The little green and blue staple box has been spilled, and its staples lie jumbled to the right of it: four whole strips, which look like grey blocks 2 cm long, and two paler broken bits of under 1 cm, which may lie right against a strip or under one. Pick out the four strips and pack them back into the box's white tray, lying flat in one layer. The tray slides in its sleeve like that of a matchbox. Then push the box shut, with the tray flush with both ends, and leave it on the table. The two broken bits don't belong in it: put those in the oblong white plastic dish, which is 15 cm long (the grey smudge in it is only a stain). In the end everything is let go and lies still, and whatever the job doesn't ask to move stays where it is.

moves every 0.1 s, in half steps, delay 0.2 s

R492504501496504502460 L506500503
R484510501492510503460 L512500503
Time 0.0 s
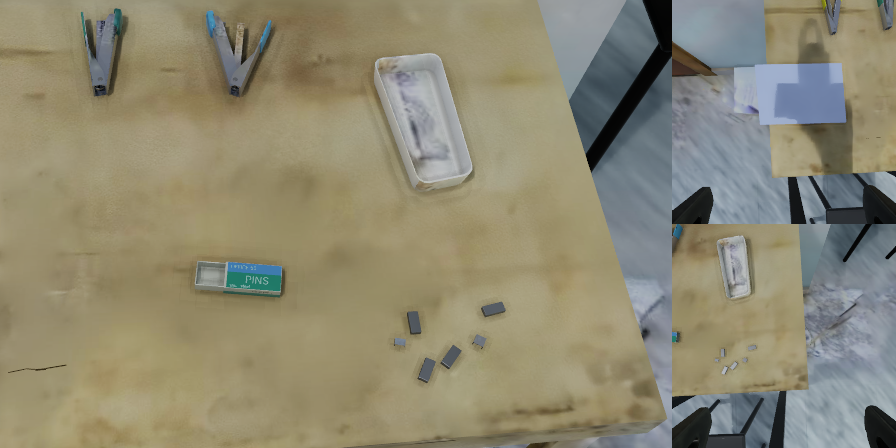C558 R586600332495588547600502508094 L410601315497588547600498509094

R462522501481522506460 L527500509496502500460
R448534501473534508467 L539500512494500499460
R436548498463548509477 L556500519490498499460
R434552496457562508493 L564494520488494499460
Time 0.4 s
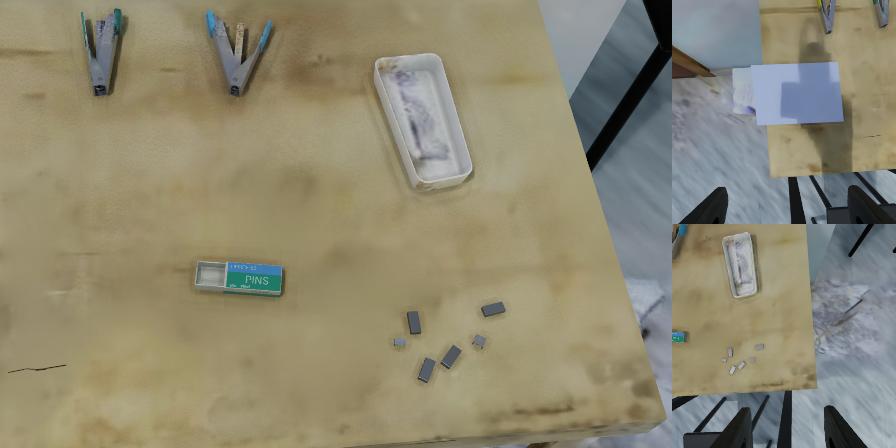C558 R581602333493590544600505506037 L413601316498589546600499506065

R434560492457568508500 L578494521488494499460
R437568490457570508500 L585500518486490499475
R451578488461564505500 L597516519482490498493
R459586486466556503500 L602526521480488498500
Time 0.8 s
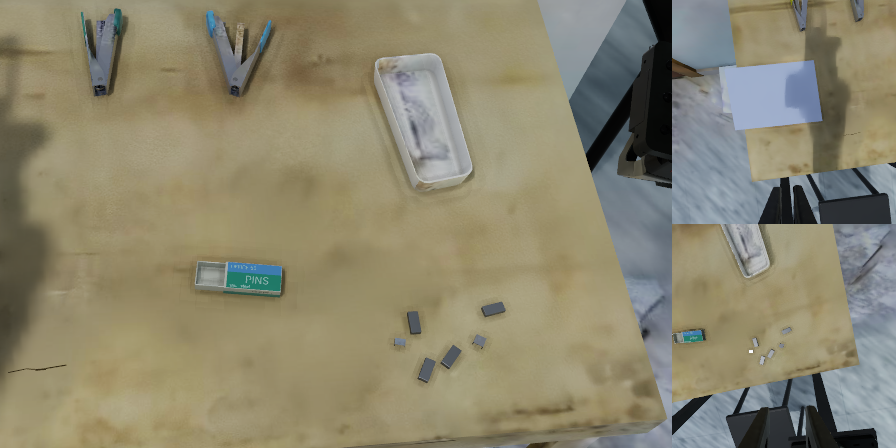C558 R568611334494596527599509488022 L425602321501591542600498501008

R477600486474542500500 L608540526478488500500
R489604493484530499500 L610550528478486500500
R494604499494518499500 L614560530478488500500
R495600506502512500500 L616566531480488500500
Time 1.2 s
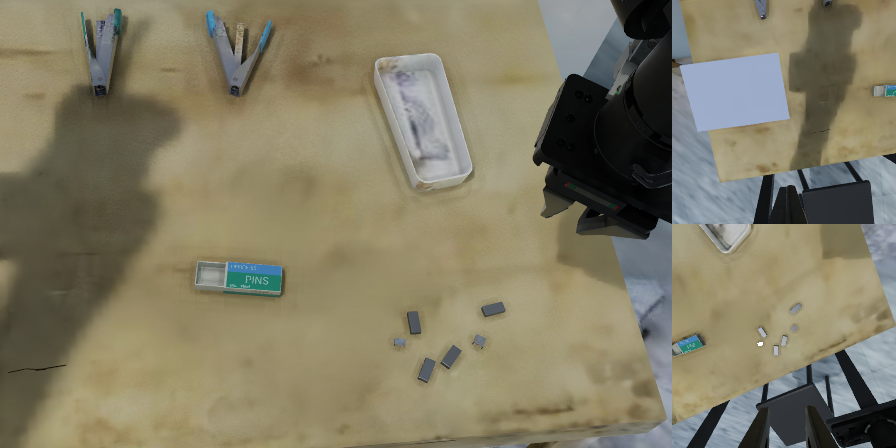C558 R560627332497600508592506460022 L447608327504595532600497497000

R495592510506506503500 L615574535482490500500
R495584512510504503500 L617578539484490501500
R493576513512504503500 L615584543486490499500
R493574513510504503500 L614588545488492497500
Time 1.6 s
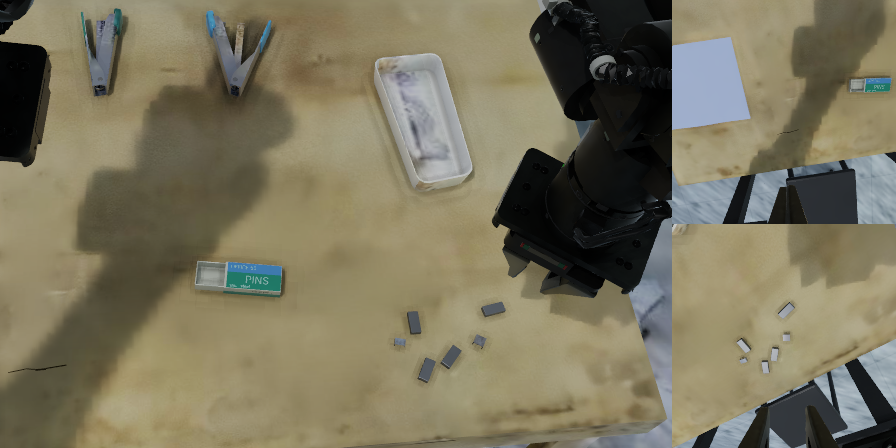C558 R560645331498600503590503456022 L467622331502598518600498497000

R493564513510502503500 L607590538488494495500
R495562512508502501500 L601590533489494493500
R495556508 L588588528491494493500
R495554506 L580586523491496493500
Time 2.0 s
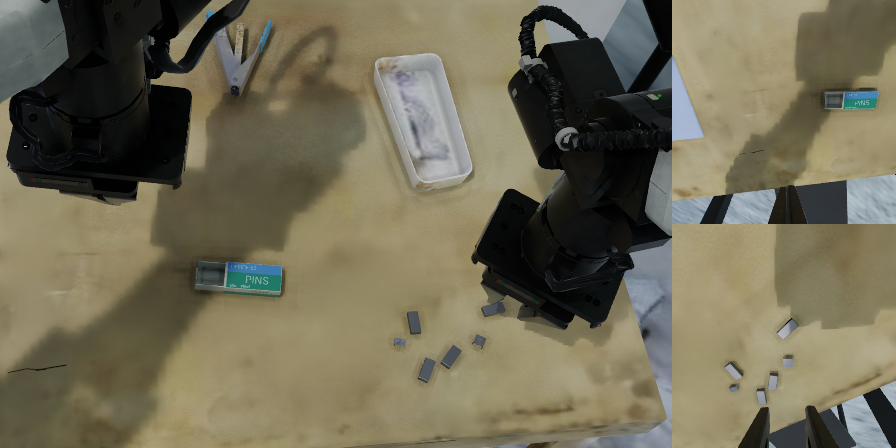C558 R560658331497600506589505455022 L484639338500600510600500498000

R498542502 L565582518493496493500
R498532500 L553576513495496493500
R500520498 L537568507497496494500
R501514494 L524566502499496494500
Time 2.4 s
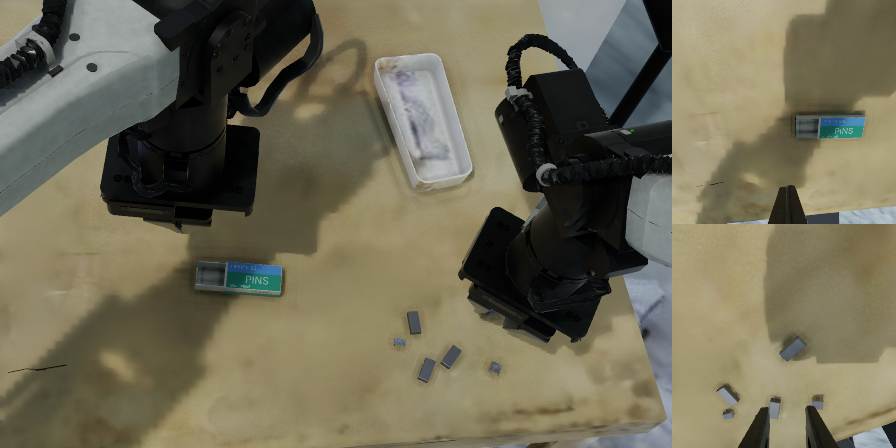C558 R559665332497600509589507455022 L495654341500600505600500498000

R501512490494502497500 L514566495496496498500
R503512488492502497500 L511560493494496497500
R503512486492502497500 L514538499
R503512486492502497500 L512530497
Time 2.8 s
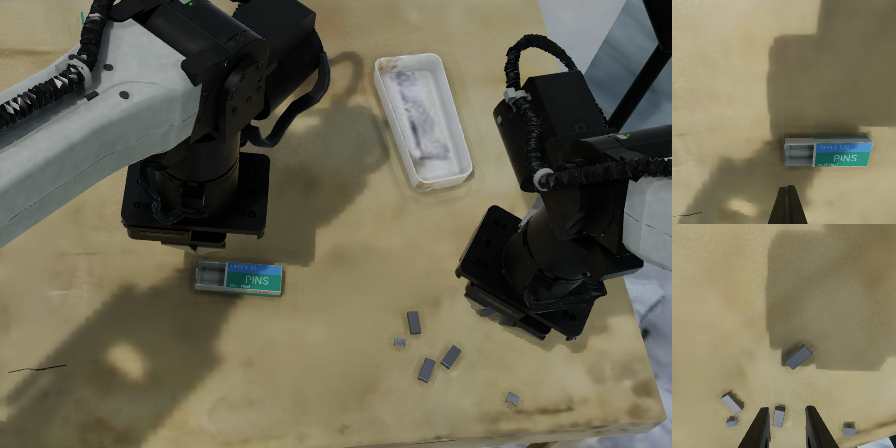C558 R559665334496599511589508455022 L497663342501600505600499499000

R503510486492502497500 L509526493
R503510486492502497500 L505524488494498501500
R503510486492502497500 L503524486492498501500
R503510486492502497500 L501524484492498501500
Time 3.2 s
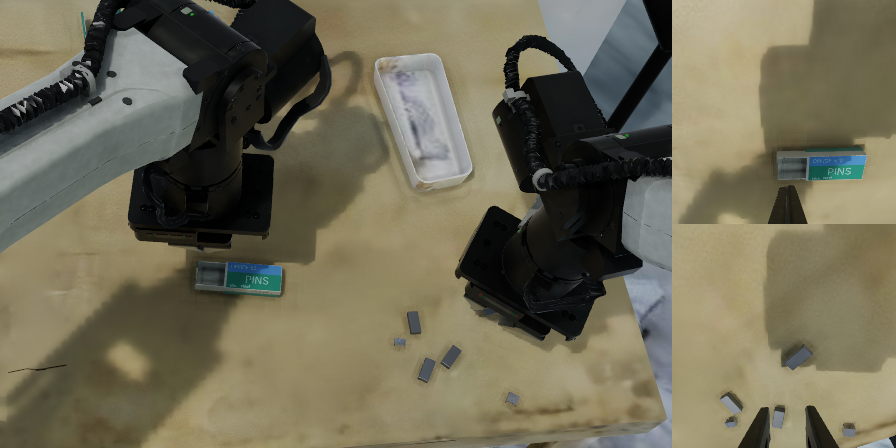C558 R559665334496599510589508455022 L498664344504600508600496499000

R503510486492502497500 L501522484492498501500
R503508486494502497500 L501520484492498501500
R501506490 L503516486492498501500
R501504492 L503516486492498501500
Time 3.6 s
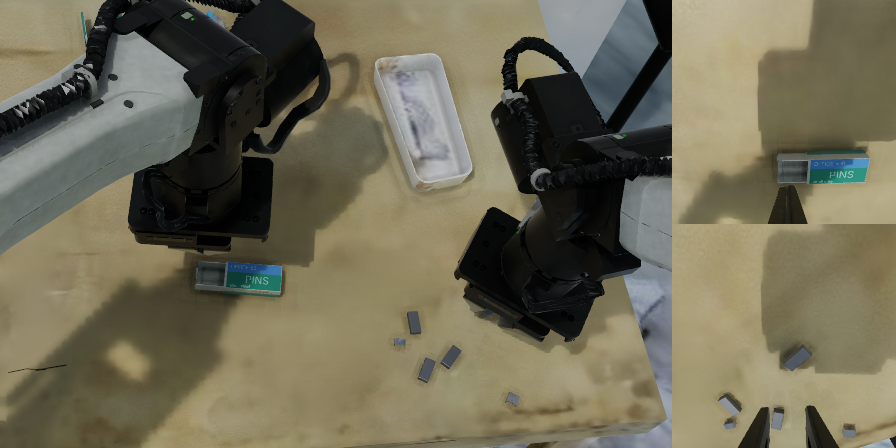C558 R559666333496599509589508455022 L498665343503600507600497499000

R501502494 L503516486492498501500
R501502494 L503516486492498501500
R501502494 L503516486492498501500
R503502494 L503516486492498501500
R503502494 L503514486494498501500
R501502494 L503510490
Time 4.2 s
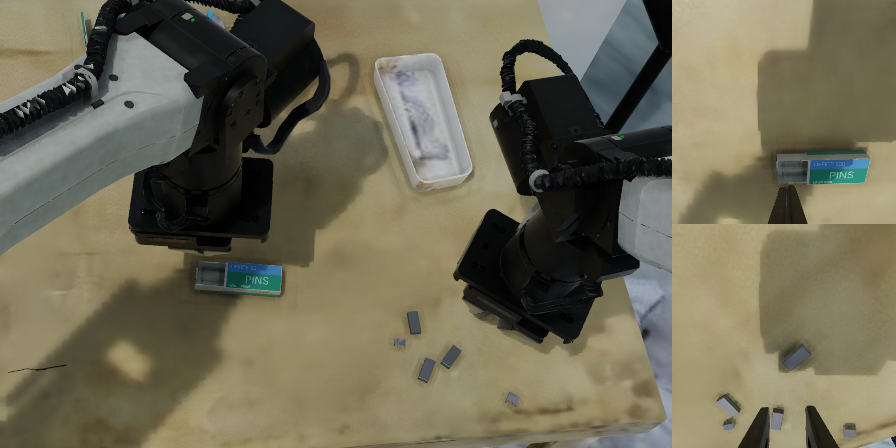C558 R559666333496600509589507454022 L498666343504600507600496499000

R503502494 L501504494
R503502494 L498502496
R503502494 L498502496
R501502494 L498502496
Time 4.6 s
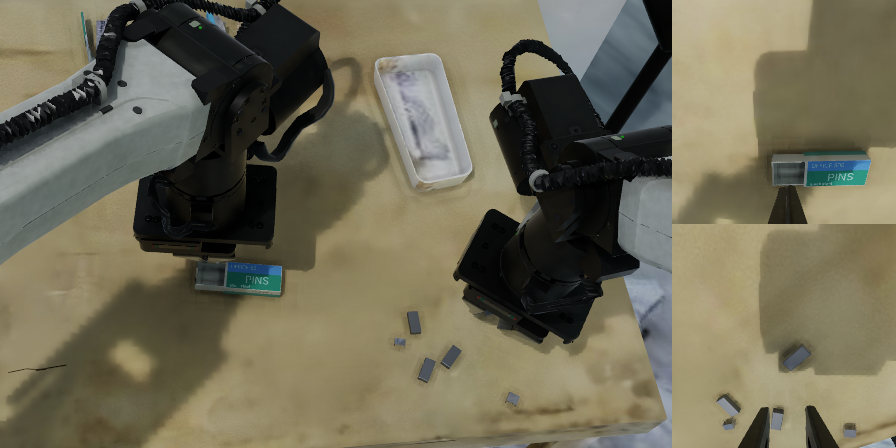C558 R559666333496600509589507454022 L499667342504600506600496500000

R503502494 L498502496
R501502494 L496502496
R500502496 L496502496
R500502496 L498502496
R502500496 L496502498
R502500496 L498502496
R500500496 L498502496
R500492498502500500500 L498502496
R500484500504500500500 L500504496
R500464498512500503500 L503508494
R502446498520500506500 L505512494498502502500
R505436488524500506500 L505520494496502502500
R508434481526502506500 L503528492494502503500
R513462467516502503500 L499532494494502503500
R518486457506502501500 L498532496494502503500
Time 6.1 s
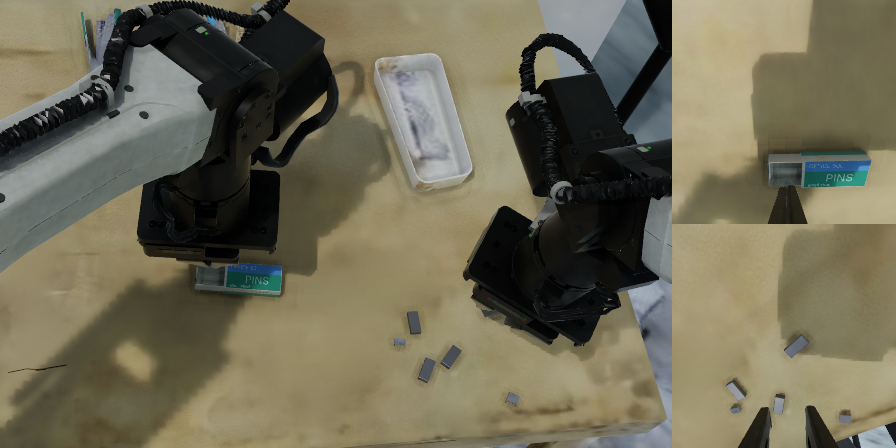C558 R559661332494598516588513455022 L500669342503600504600497500000

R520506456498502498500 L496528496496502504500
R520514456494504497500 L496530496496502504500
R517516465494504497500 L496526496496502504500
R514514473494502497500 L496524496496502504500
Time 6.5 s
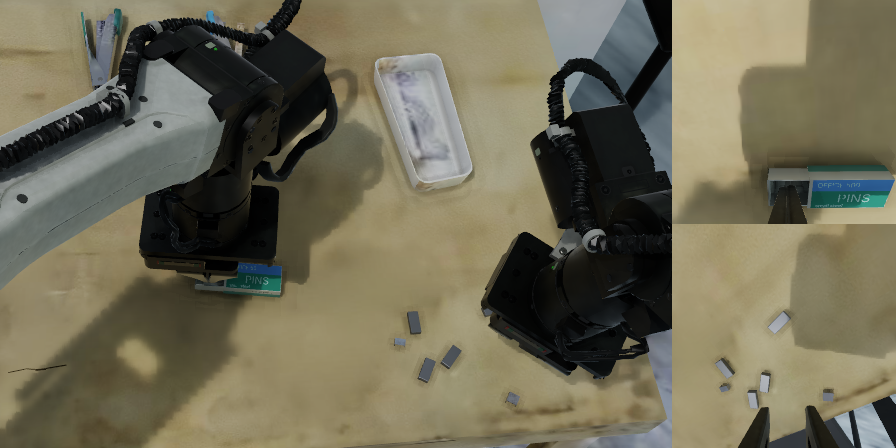C558 R561660326494598518588514455022 L499673341501600501600499500000

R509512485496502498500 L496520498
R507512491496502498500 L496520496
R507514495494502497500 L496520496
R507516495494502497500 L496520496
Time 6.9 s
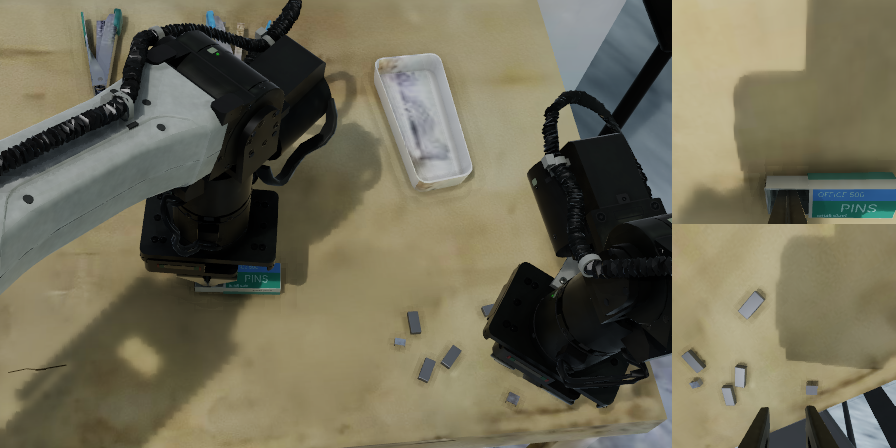C558 R563664321495599514588511454022 L499674341501600501600499500000

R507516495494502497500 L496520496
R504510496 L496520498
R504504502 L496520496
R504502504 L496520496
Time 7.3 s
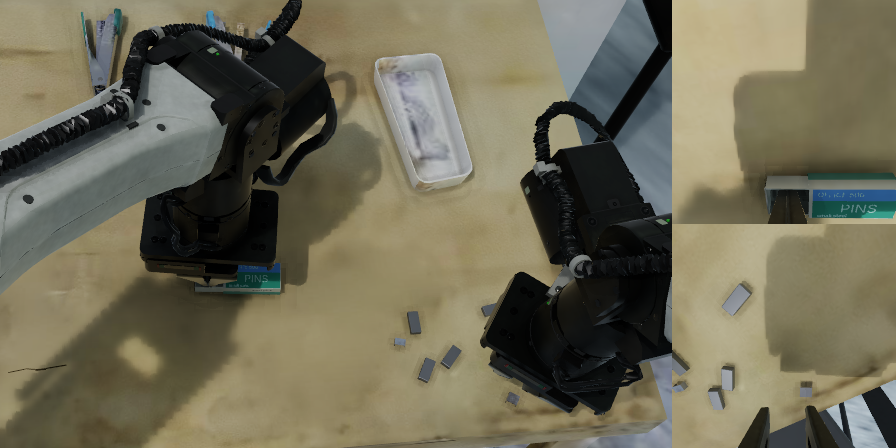C558 R563666320496599510588508454022 L499674341501600501600499500000

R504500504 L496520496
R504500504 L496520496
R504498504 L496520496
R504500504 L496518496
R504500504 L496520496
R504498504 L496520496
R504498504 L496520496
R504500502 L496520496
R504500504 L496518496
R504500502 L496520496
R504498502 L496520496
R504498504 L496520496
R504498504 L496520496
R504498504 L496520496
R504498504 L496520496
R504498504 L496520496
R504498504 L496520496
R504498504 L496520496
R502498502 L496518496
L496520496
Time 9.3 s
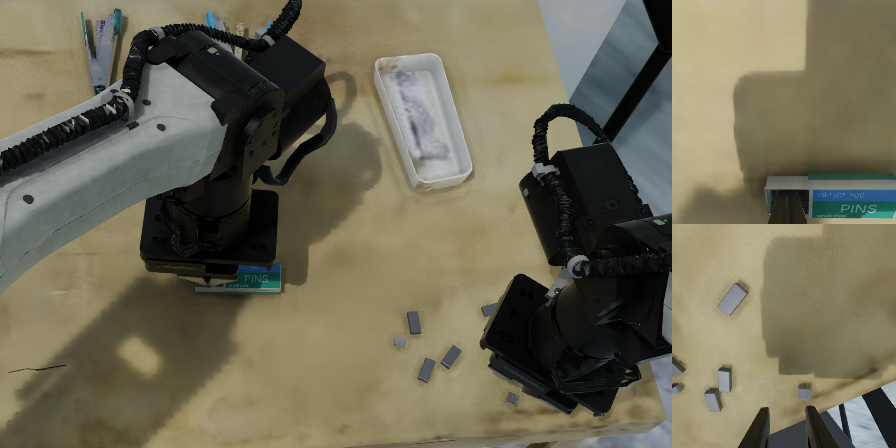C558 R563667320496600509588508453022 L499674341501600501600499500000

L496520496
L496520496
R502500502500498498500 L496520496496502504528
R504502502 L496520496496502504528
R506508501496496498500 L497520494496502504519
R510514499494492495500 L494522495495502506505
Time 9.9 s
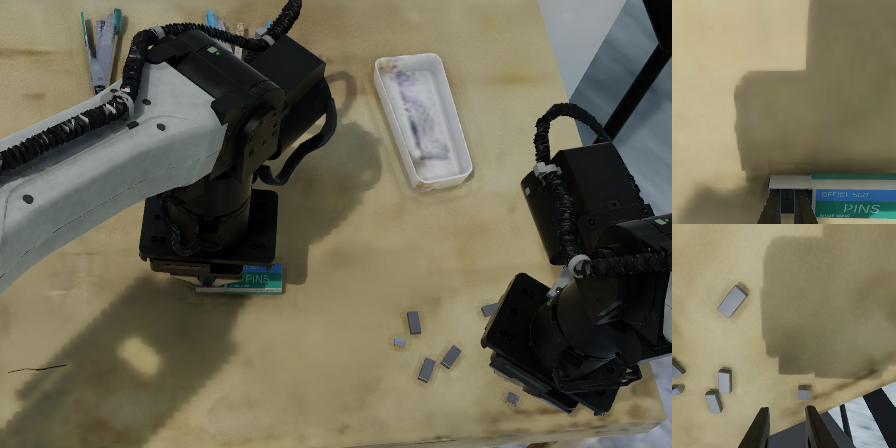C558 R564667320496599509588508453022 L499674341500600501600500500009

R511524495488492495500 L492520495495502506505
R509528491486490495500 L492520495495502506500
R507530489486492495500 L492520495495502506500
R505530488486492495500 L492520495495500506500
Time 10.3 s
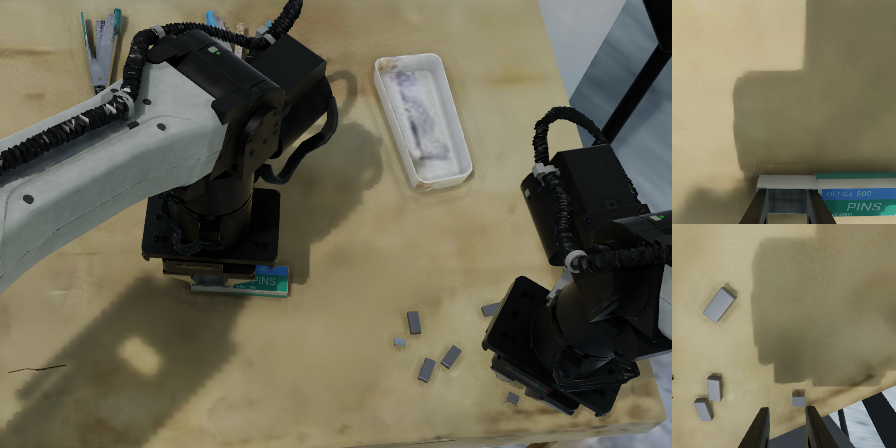C558 R564668320497600507588506453022 L500674341501600501600499499024

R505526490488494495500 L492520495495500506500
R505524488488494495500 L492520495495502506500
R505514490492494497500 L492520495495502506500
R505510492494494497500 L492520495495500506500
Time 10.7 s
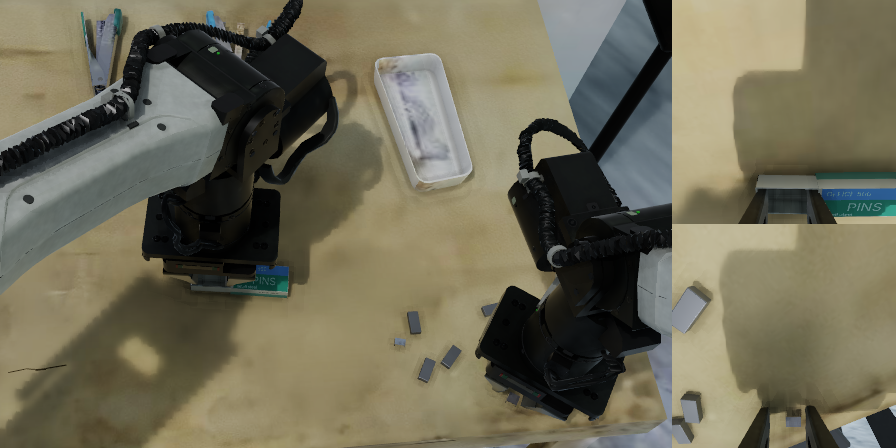C558 R565673319499600500589501454022 L500674341501600501600499499025

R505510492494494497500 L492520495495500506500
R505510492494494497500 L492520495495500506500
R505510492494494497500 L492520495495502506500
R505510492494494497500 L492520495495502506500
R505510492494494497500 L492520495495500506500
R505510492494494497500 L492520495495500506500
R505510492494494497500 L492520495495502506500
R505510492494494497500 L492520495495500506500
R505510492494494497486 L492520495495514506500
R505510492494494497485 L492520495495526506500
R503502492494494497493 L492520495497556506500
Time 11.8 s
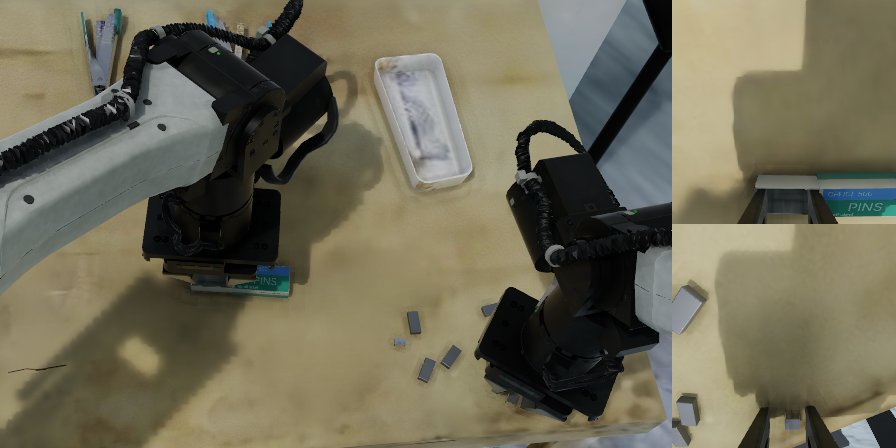C558 R565674318500600499589500454018 L500674341502600501600498499026

R501494494494494499500 L492520495497584506500
R501474494494494499500 L490520495497608506500
R501454494494494499500 L490520495497620508500
R498432502496494500500 L489520493497614508500
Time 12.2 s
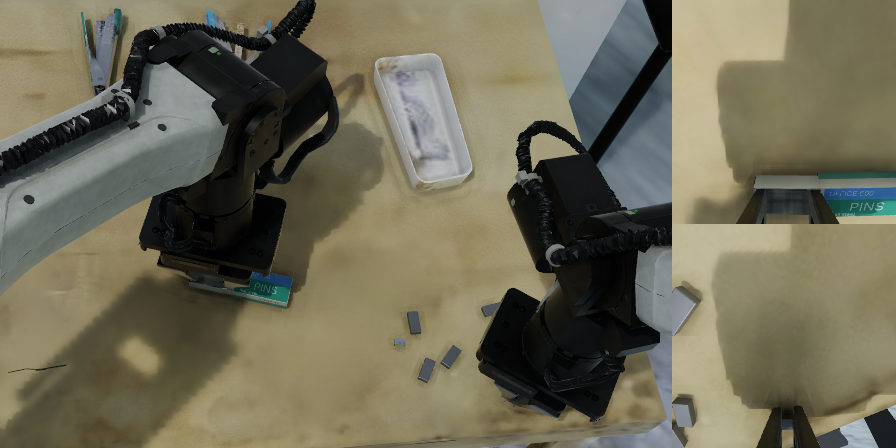C558 R566674318500600499589500454008 L500674341502600501598498482027

R497416510498494500500 L487520491495604510500
R494412524500494500500 L485520489495576510500
R491416533502494500500 L481520488493552509500
R490434547502494500500 L479520486493532511500
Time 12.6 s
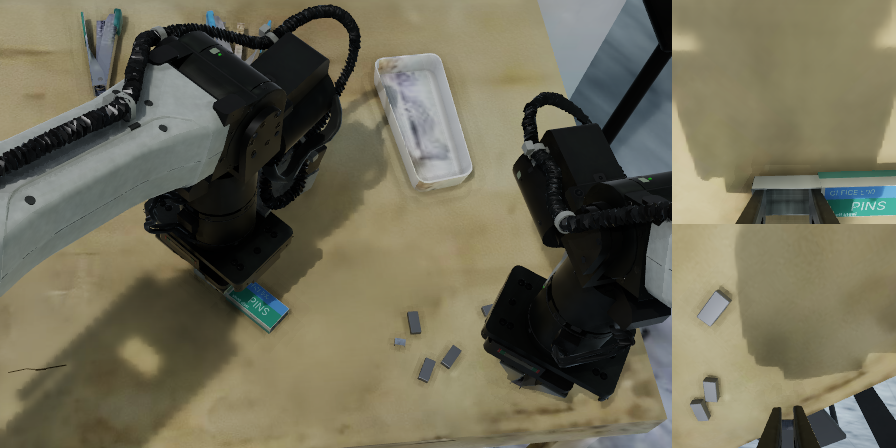C558 R565666321500600499589500454008 L502674342504600502574498433027

R487454559500494500500 L477520486493520511500
R483480575498494500500 L477520488493514511483
R480492587500494500500 L477520488493510511483
R477494598504494500500 L477520488493510511490
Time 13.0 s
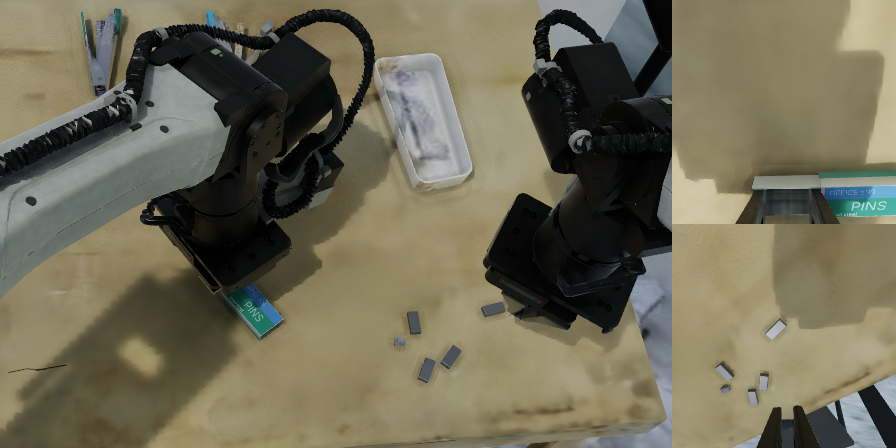C558 R562656332498600505589504454008 L502674342505600502564499423024

R474492608508494503500 L475518490493506511500
R474492614512496503500 L475506492495506510500
R474492614512496503500 L476494494497506508500
R474496608512494503500 L478470496501504506500
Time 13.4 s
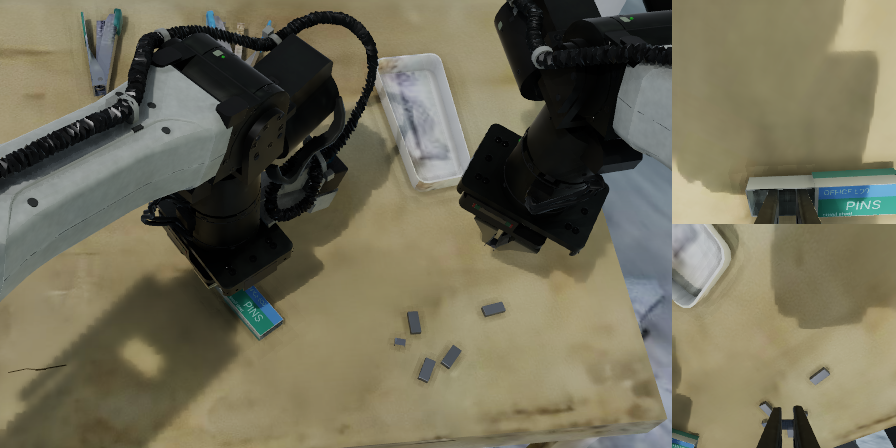C558 R558657348498600508589506454008 L503674342505600502562498422012

R474500604510494503500 L480448498504504504500
R480506589508494503500 L472422503508502503500
R481512577506494501500 L463398511510498499500
R487516555504494500500 L438384524510492499500
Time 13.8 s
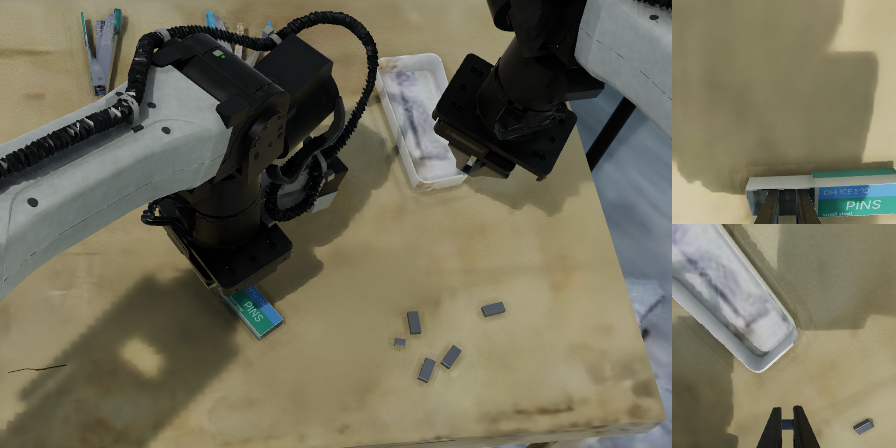C558 R554657366496599515589510455008 L503674342505600502562498422012

R488518543 L418372541514486497500
R494520526 L392382560514478497500
R495522516 L377396567514474497500
R497522510 L374416565512472499500
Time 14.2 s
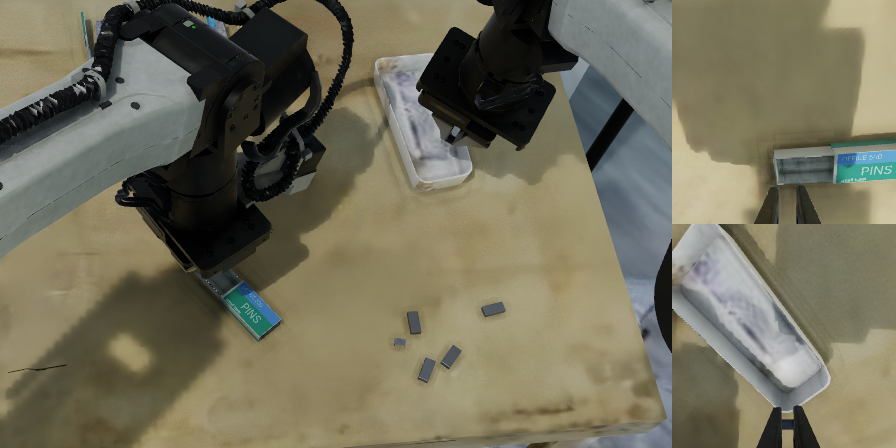C558 R552660374495599516589512455008 L496669344504600501566498425012

R497524510 L374430561510472501500
R497528508 L389438554510476501500
R500532502 L399442549510480503500
R500530502 L424452537508486503500
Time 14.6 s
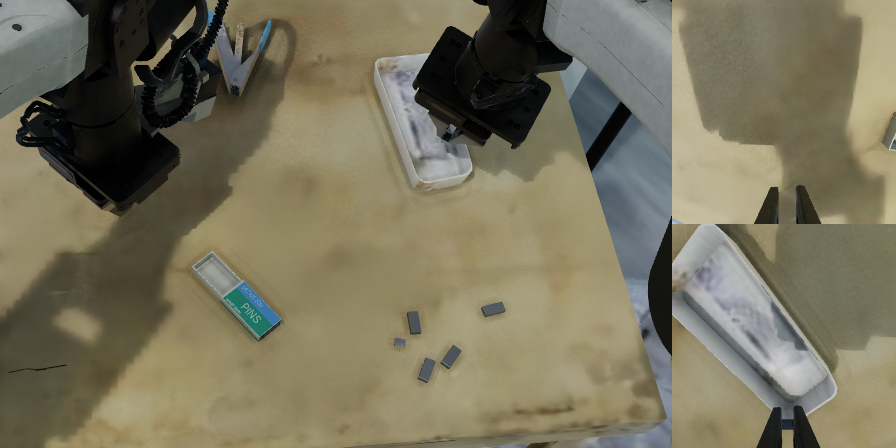C558 R551661376495598518589512455008 L477666354504600502579498438012

R500526502 L442464525504492504500
R500522502 L463480511499496506500
R500520502 L476490504497500506500
R500520500 L480492498497502506500
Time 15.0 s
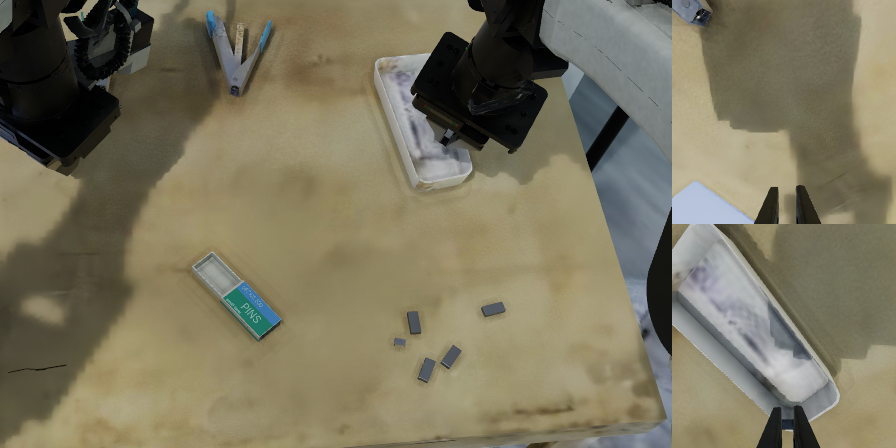C558 R551663376495598518589512455008 L467663360505600505584499446012

R500518500 L480486500
R500518500 L482480502
R500518500 L482480502
R500518500 L482480502
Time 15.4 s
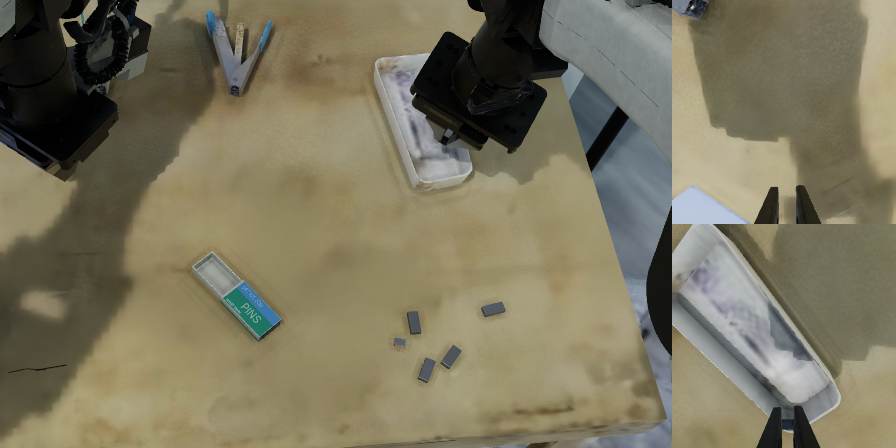C558 R551663376495598518589513455008 L466665360504600503584498446012

R500518500 L482478502
R500518500 L482478502
R500516500 L482478502
R500508500 L482478502
L482478502
L482478502
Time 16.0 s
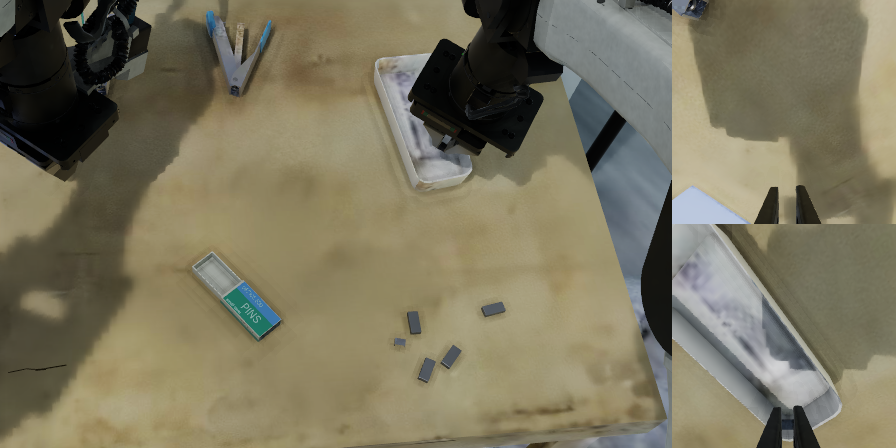C558 R551665376496599516589511457008 L466665360504600503584498446012

L482480502
L486480503
L492482503
L496482502
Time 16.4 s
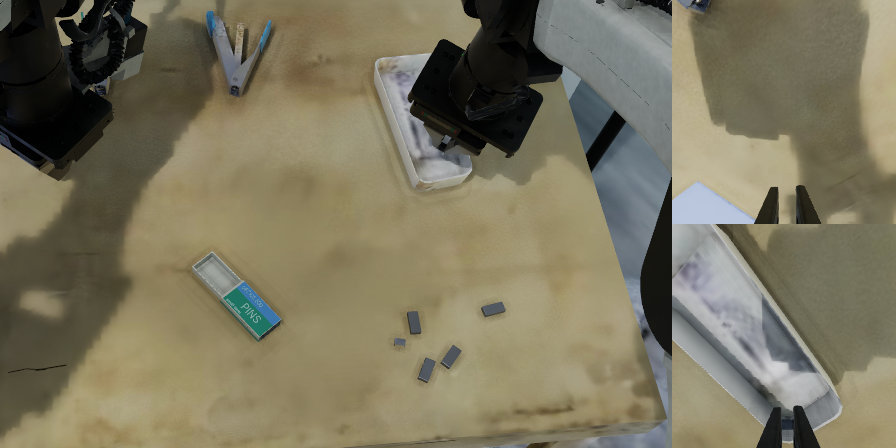C558 R551665376496599516590511457008 L465665360502600502584499446012

L498482502
L500482502
L500482502
L500482502
L500482502
L500482502
L500484502
L500482504
L500484504
L500484504
L500484502
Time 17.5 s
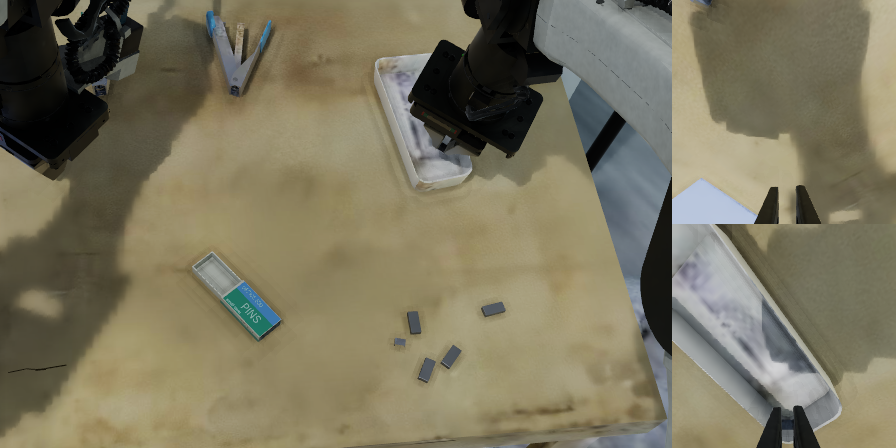C558 R551666376496599516590511457008 L464665360502600502584500446012

L500484502
L500484502
L500486502
R500502500 L500486502
R500506500 L500484502
R500514500 L500484502
R500522502 L500484502
R498528502 L500484502
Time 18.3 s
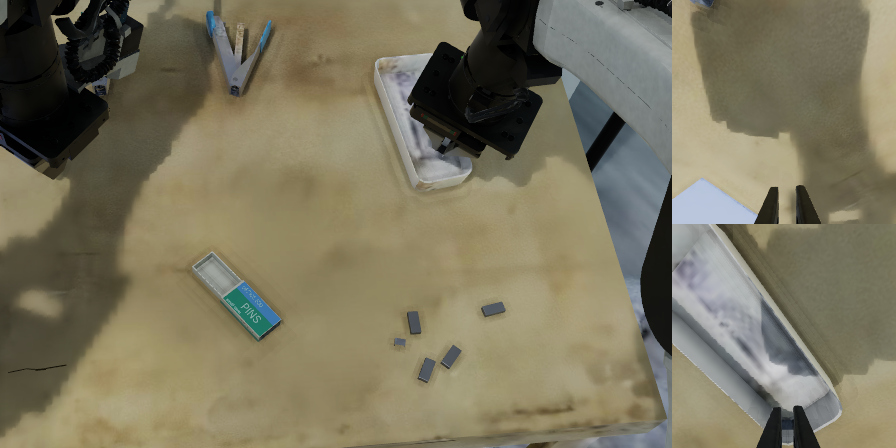C558 R551666376495599516590511457008 L464665360502600502584500446012

R498530504 L500484502
R497530506 L500486502
R497530506 L500486502
R497526506 L500486502
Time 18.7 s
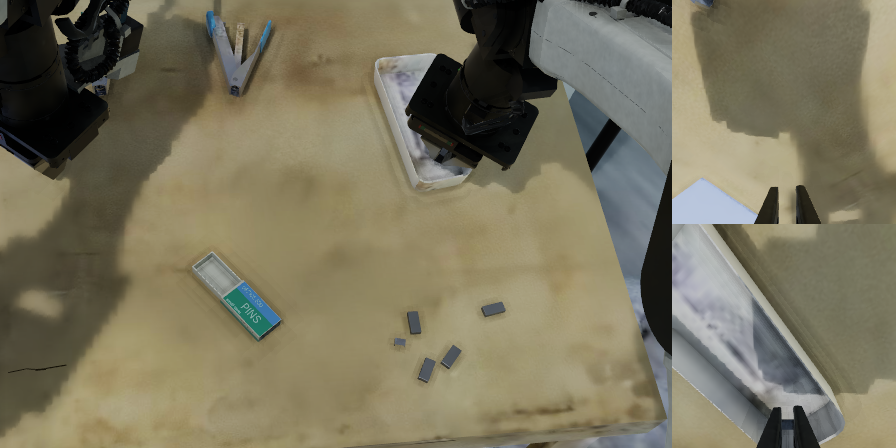C558 R552669375495599516590511457008 L464665360502600502584500446012

R498524502 L500486502
R500520502500502500514 L500486502
R500516500500500500514 L500484502
R500514500498500500509 L500486502
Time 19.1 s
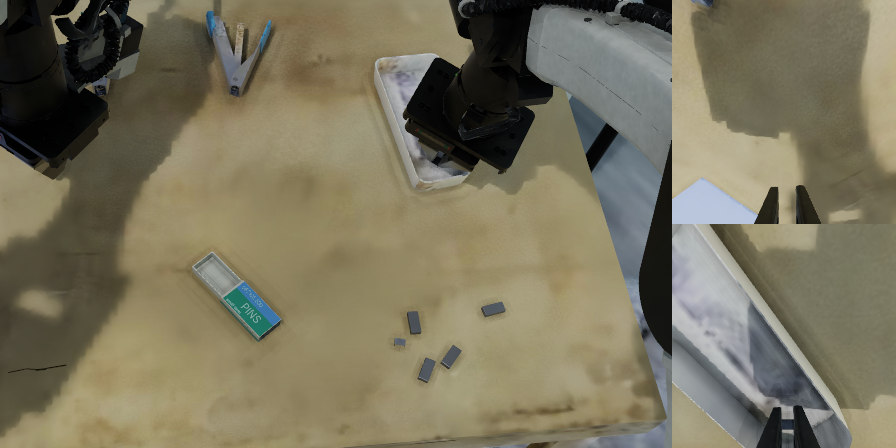C558 R551671376495598518590512457010 L464665360502600502584500446012

R500508502 L500486502
R498508502 L500486502
R500506502 L500484502
R500504504 L500486502
R500500504500500500500 L500486502
R497476508506500501500 L500486502
R497454510512500503500 L500486502
R495426514520500506500 L500486502
R494398518526500506500 L500486502
R495390516528504507500 L500486502
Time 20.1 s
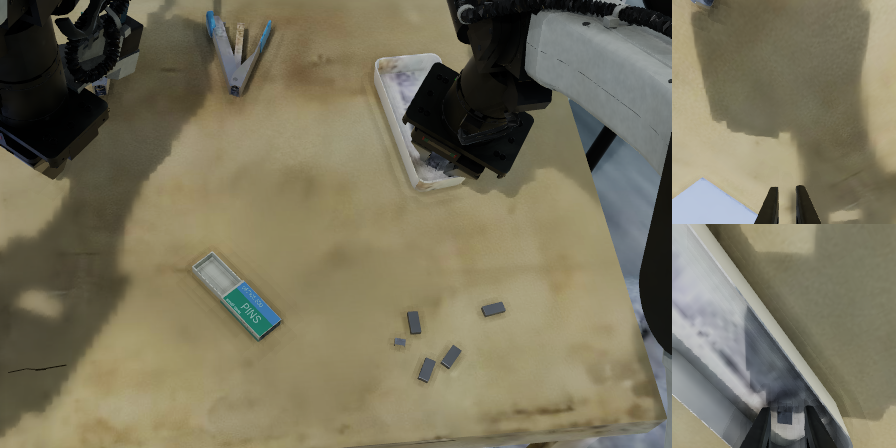C558 R551672375495598518590512457021 L464665360502600502584500446012

R497398512526506506500 L500486502
R506430482516520505500 L500486502
R512458455506534505500 L500488502
R521472424499554506500 L500492502
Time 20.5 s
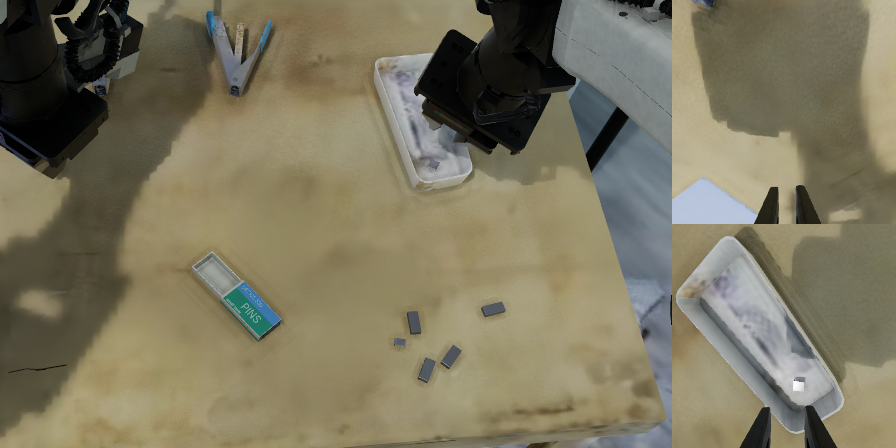C558 R551660377492596527589519458021 L464664360502600503584500445012

R526468410501570506500
R533468399502582504500
R532470394502586502500
R529482402500584500500
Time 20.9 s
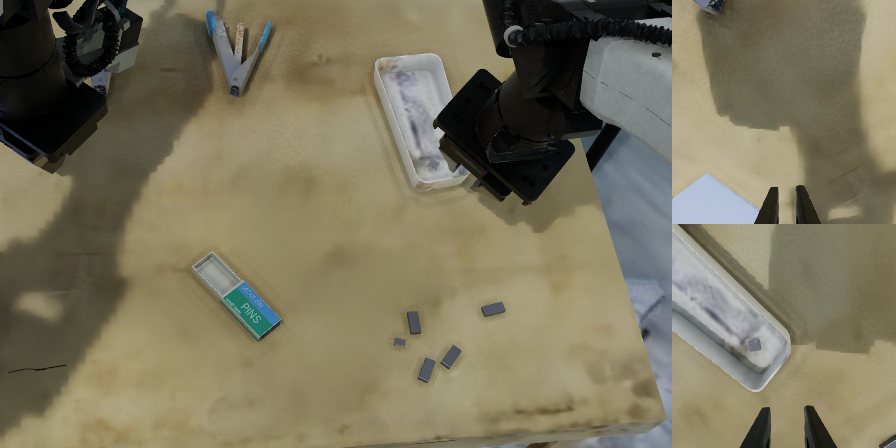C558 R555660362496597522576518438021 L464663360502600504584500445012

R531496406496580498500
R529508428494564495500
R525514444493550493500
R519514466495534491500
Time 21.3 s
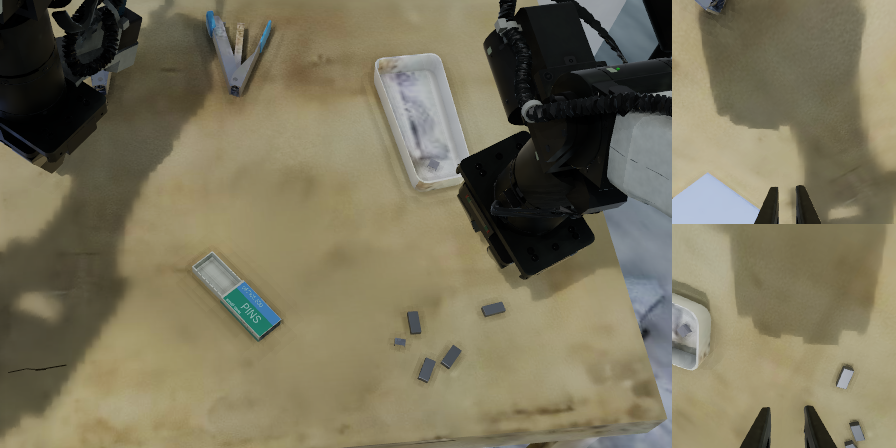C558 R559660346501598519548516414021 L464663360502600504584500446012

R514514479495522489500
R509512487495512489500
R509516491493508489500
R509518489493506487500
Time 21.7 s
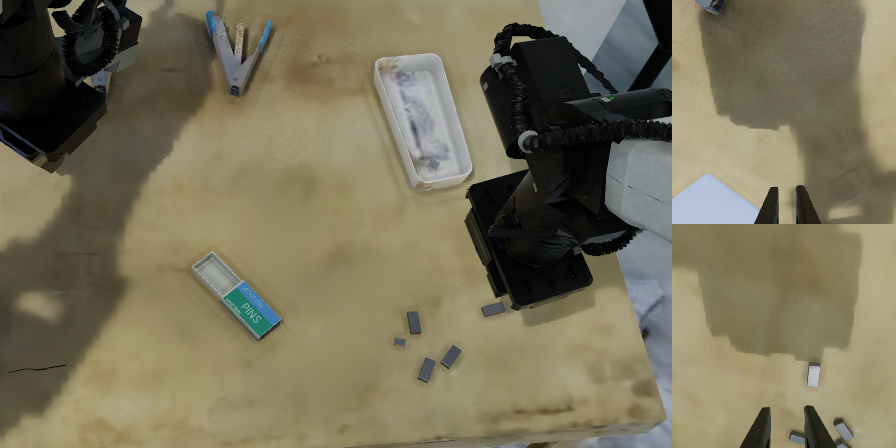C558 R561664341504599515534512407021 L464663360502600504584500446012

R509518491493504487500
R507510493497504490500
R507506493497502490500
R507504493497502490500
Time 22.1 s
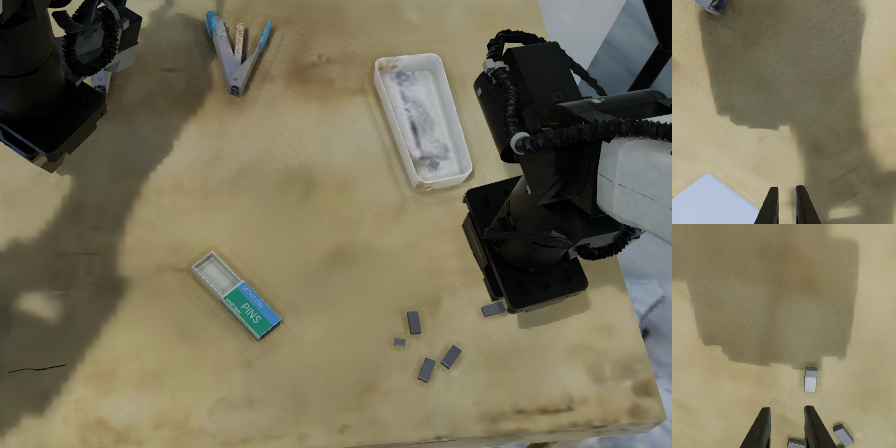C558 R561666341505599513533510406021 L464663360502600504584500446012

R507504493497502490500
R507504493497502490500
R507504493497502490500
R507504493497502490500
R507504493499502492500
R509500495499504494500
R507500495
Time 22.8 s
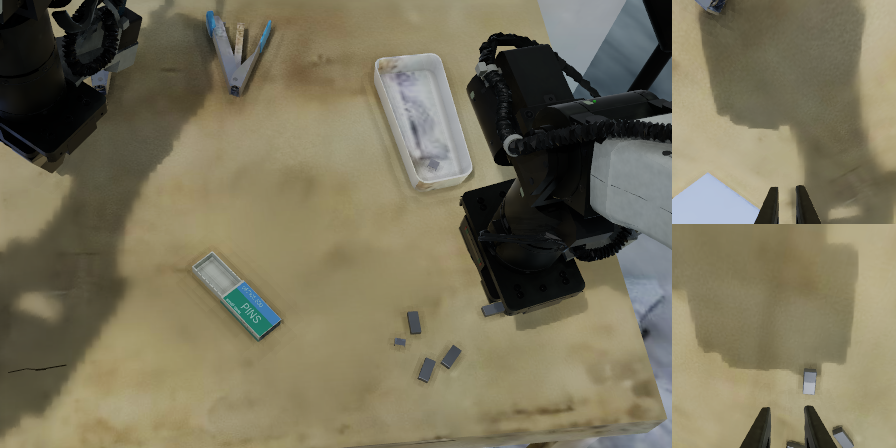C558 R561666341507599512533509406021 L464663360502600504584500446012

R505500494
R505500494
R505500494
R503500494
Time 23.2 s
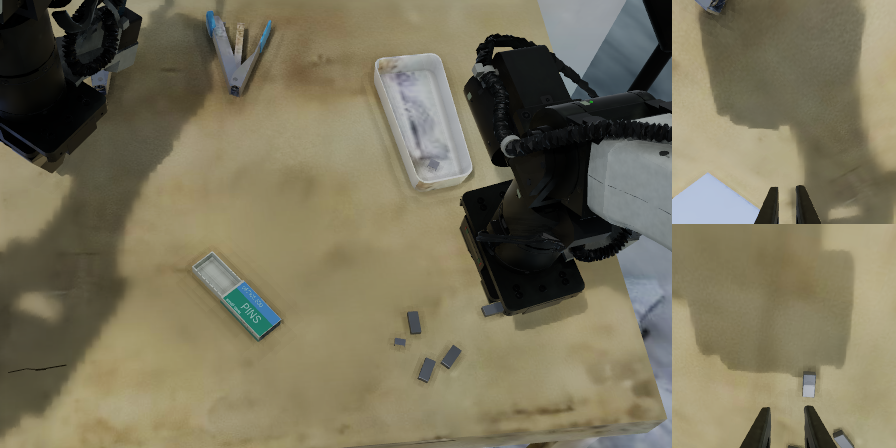C558 R561666341509599513532509406021 L464663360502600504584500446012

R503500492
R503500494
R503500494
R503500494
R503500494
R503500494
R503500494
R502500496
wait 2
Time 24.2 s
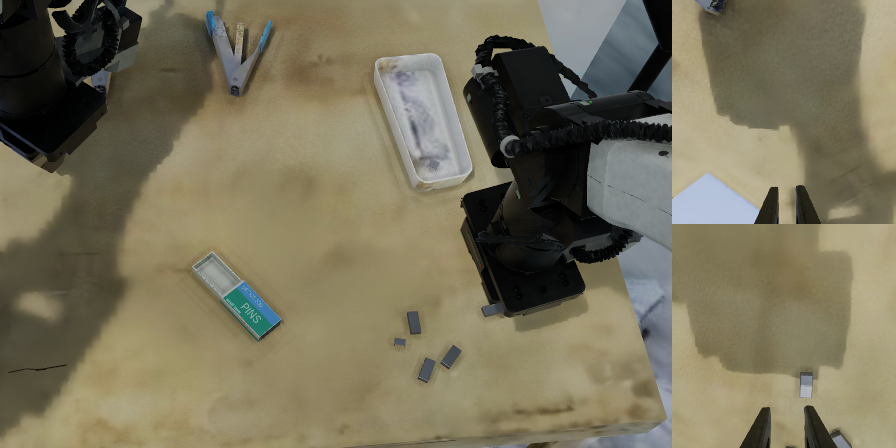C558 R562666340510599512532508406021 L464663360502600504584500446012

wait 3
R500502498
R502506498498500500500
R505514494494500497500
R505524490492500497500
R507528489488500497500
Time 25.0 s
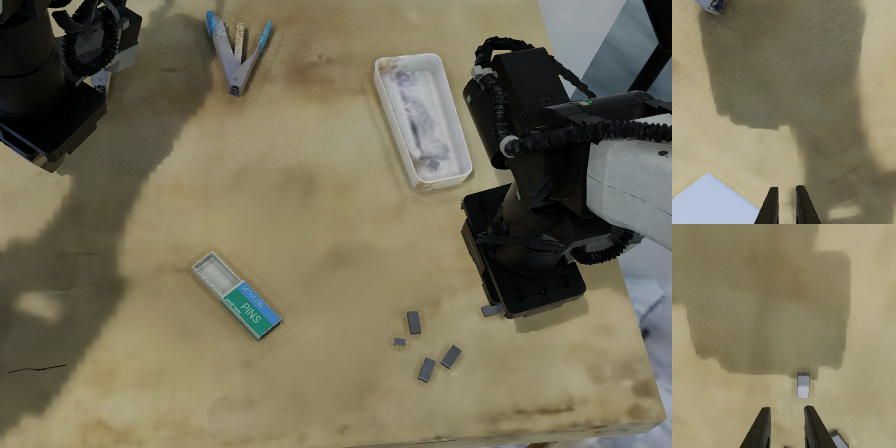C558 R562667340510599511532507406021 L464663360502600504584500446012

R507530489488500497500
R507530489488500497500
R505526488490500497500
R505520490492500497500
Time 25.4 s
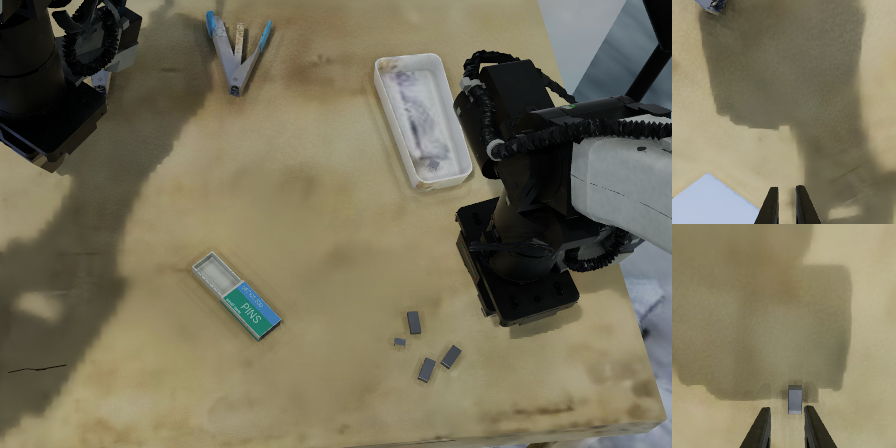C558 R562671338512599505532501405021 L464663360502600504584500446012

R505514492
R505510494
R505510494
R505510494
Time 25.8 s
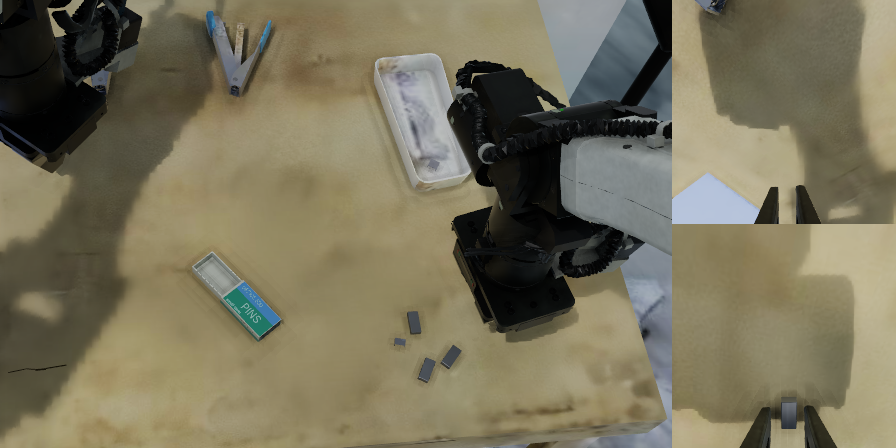C558 R562673338513599503532498405021 L464663360502600504584500446012

R505510494
R505510494
R505510494
R505510494
R505510494
R505510494496500500485
R505510494496500500485
R505510492496500500494
R505510492
R505510492
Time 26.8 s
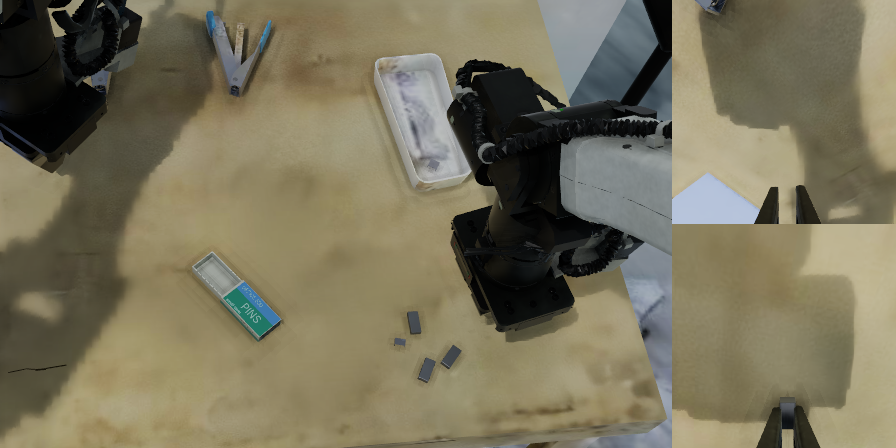C558 R562673338513599503532499405008 L464663360502600504584500446012

R505510492
R505502492
R505494492
R505476492
R505456492
R496434498
R486414505502496502500
R466408503504492504500
